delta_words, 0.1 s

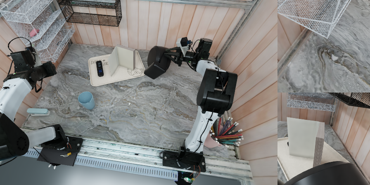R 158 533 591, -93 6 37, 36 -15 92, 24. L -483 564 502, -23 61 76, 94 -5 32, 65. Camera 760, 0 85 53, 100 0 0

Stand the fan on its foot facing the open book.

R right 1 up 8 away 9 tipaway 11 cw 3 tipright 6 close 24 L right 0 tipaway 0 close 1
